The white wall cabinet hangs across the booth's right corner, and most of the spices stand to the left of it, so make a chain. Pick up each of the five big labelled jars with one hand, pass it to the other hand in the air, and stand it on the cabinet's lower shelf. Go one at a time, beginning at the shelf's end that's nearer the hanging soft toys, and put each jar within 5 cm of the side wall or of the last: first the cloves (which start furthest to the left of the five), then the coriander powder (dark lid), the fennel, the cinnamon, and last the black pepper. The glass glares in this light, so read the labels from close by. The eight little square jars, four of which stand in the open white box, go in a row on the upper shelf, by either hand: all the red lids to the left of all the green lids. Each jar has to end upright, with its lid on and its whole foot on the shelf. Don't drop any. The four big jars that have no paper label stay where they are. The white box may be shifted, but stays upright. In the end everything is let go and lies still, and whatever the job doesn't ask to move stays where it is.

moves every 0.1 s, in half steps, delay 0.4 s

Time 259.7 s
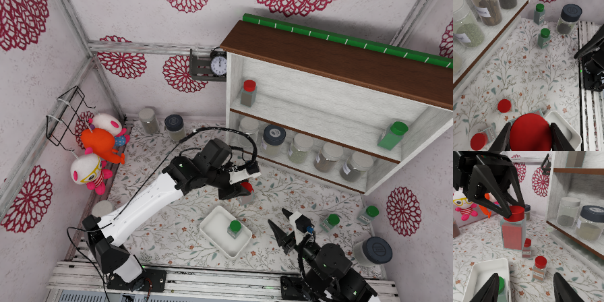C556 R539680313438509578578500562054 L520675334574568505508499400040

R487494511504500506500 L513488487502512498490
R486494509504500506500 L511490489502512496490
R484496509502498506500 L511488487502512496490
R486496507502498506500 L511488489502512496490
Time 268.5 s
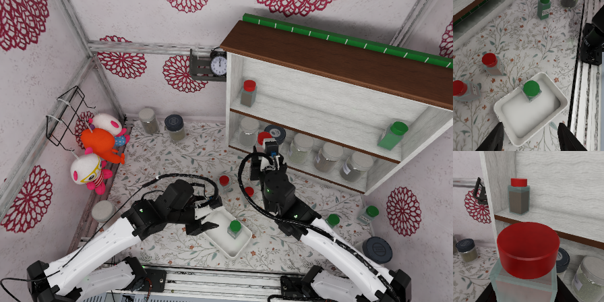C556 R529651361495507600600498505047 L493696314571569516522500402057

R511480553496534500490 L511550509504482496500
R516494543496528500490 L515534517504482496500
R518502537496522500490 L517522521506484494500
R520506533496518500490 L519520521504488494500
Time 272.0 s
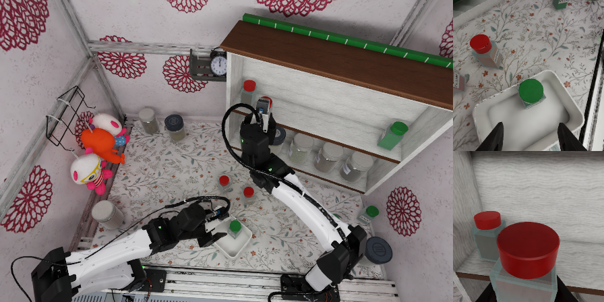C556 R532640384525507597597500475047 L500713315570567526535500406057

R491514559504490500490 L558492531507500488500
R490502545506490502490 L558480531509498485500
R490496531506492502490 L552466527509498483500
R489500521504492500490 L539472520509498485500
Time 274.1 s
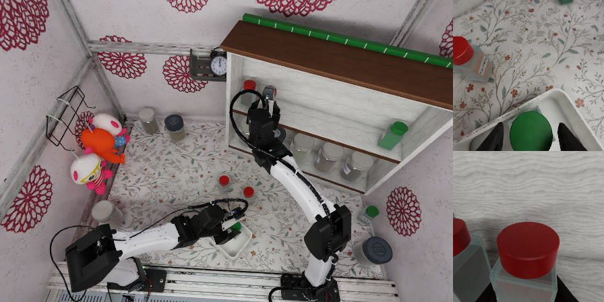C556 R537648403525507597597501475047 L512725319570567526535500406057

R500508500
R500508500
R500508500
R500508500
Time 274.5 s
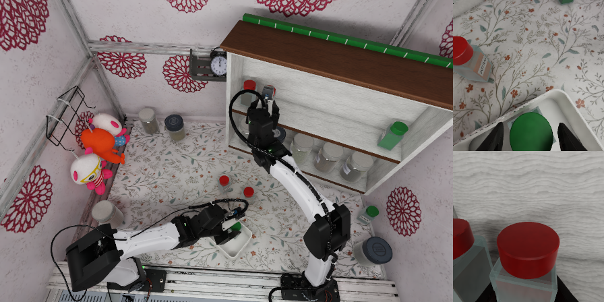C556 R537648403524507597597501476047 L513725319570567526535500406057

R500508500
R500508500
R500508500
R500508500
R500508500498502498514 L500500500500500500471
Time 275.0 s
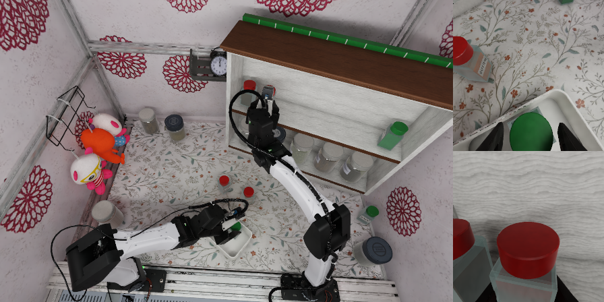C556 R536648403524506597597502476047 L513725319570567526535500406057

R500508500498502498511 L500500500500500500471
R500508500498500498509 L500500500500500500484
L500500500500500500488
L500500500500500500488
L500500500500500500488
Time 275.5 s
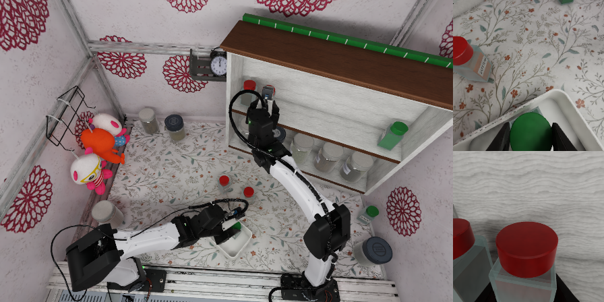C556 R536648403524507597597501476057 L513725319570567526535500406040

R493488476502502500500
R485480453
R484480429 L496486498
R483470407504502504500 L494472496500500502490
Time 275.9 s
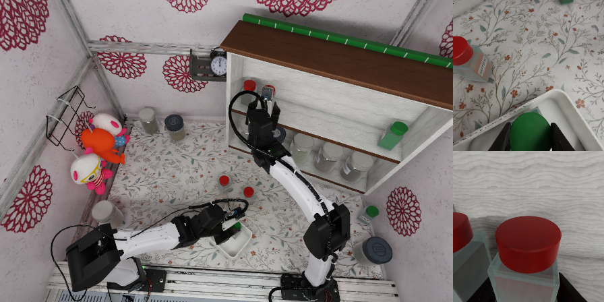C556 R536649403524507597597500476057 L513725319570567526535500406040

R497466404506502506500 L494456496
R511464407508502508500 L496440496
R535474412508496508500 L502428500
R547484415507488510500 L506422504504500494490
R548482423509484510500 L504430504504500494490
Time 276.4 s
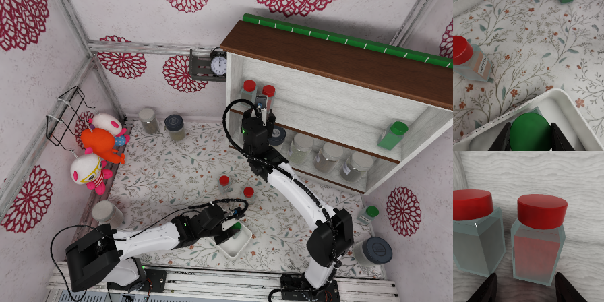C556 R531651393522509597597497478057 L512725319569568525535500406040

R540476424511478511500 L504434502504500494490
R542482426509476512500 L504434500
R542492424506474508500 L504428502504500494490
R525486447506478508500 L506434504504500494490
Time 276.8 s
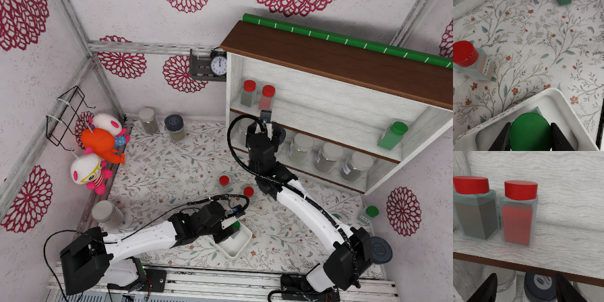C556 R538654379517511598598495483057 L511718319568569525535500406040

R521490445506478506500 L504424506504502492490
R521502441504474504500 L504414508502504492490
R530516426502472502500 L503400510502506492490
R521498443504478502500 L502412508501504490490
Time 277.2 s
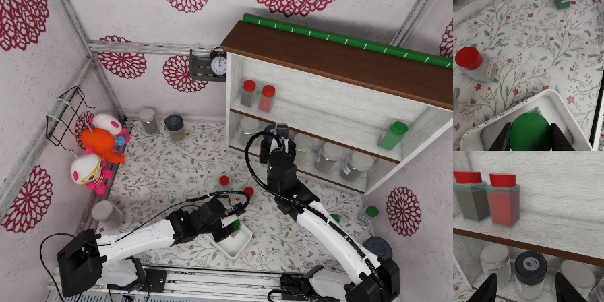C556 R545655369509510599600498491057 L512714319567570525535500406040

R513496439504476502500 L504416506504512492490
R508508435504472502500 L504422504502518496490
R516526421500468500500 L509412512502524498490
R513522413502466500500 L517406517502528496490
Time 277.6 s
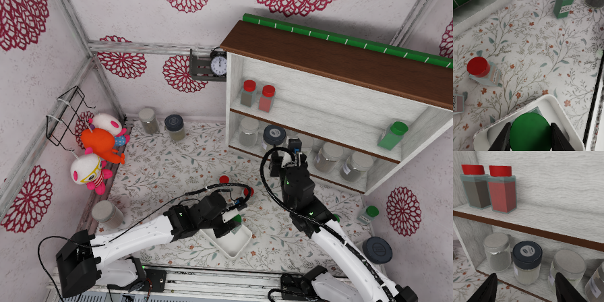C556 R550657359498509600600500502057 L513704321568569524535499406040

R501520412504464502500 L519414515502532498490
R491530412504462500500 L517422509500534500490
R481540415500462500500 L521424509500534500490
R477538413502462500500 L523424509500534500490
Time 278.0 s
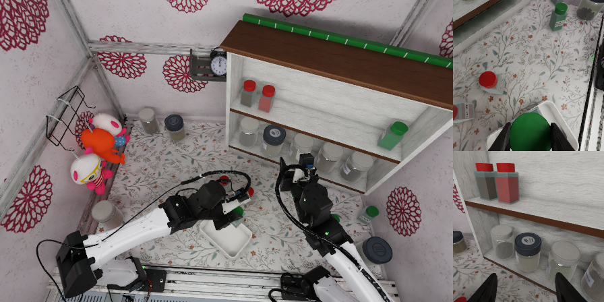C556 R554660349487509599599501513057 L514694324571568521529499404040

R471542415500460498500 L523428511500534500490
R465546420500462498500 L518436507500532500490
R458546422500464498500 L514442501502530498490
R452550427498464498500 L512446495502528498490
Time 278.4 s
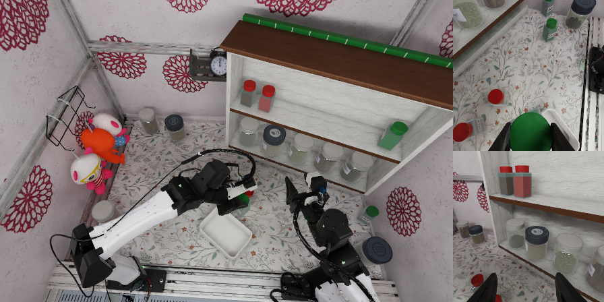C556 R554664335471505595596501529057 L519683330573568512518499402040

R446544435500466500500 L505460490500522498490
R453534449502474502500 L499472486500516498490
R460526462502480504500 L493484484498512498490
R476514473504490506500 L493484486498508498490
